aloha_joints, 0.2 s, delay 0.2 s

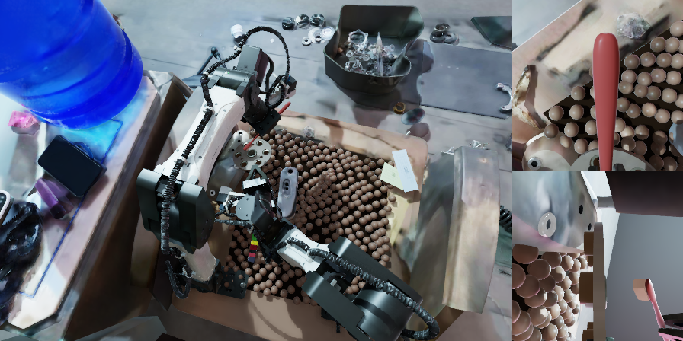R joints 60 106 39 44 37 -81, 303 128 91, 89 33 -32, 26 20 94, 6. L joints -8 111 99 -62 11 30, 422 109 149, 24 -23 -94, -64 -77 2, 10. Camera 87 17 776, 30 15 -94, 19 -98 -10
[-0.135, 1.934, 1.729, -1.089, 0.199, 0.532, 0.11, 1.053, 1.851, 0.681, 0.764, 0.653, -1.411, 0.06]

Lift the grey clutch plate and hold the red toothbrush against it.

[-0.135, 1.912, 1.669, -1.023, 0.199, 0.533, 0.00, 1.051, 1.857, 0.698, 0.878, 0.618, -1.417, 0.00]
